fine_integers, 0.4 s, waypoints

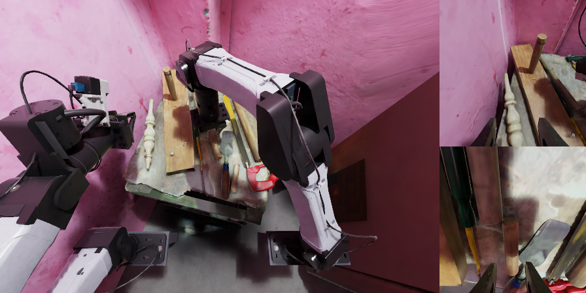R 324 19 55, -17 -6 -98, 28 -96 1, 32. L 300 232 190, 87 -8 -49, -9 -100 1, 44. Camera 54 0 561, 40 -1 -91, 0 -100 1
32429,1886,5454,30580,4420,-2729,3152,29966,23160,18981,26659,-1094,15649,4435

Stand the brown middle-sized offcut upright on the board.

32464,1945,2809,30611,4429,-2756,3148,30075,23147,19216,26574,-1118,15793,4514
